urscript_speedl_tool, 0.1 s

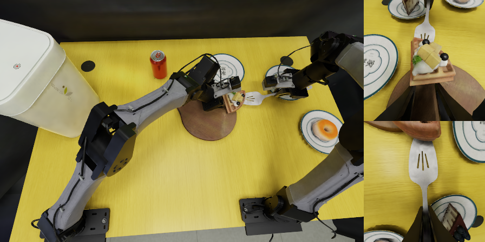R 382 547 324, -20 98 7, -5 -8 100, 11. L 169 571 300, 70 70 10, 15 -1 -99, 40. Camera 612, 3 93 35, 100 -3 0

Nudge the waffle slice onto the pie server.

speedl(in_tool([0.000, 0.001, 0.005, 0.00, 0.00, 0.00]), a=5) # right
rq_move(255) # right
speedl(in_tool([0.000, 0.000, 0.000, 0.00, 0.00, 0.00]), a=5) # left
rq_move(145) # left
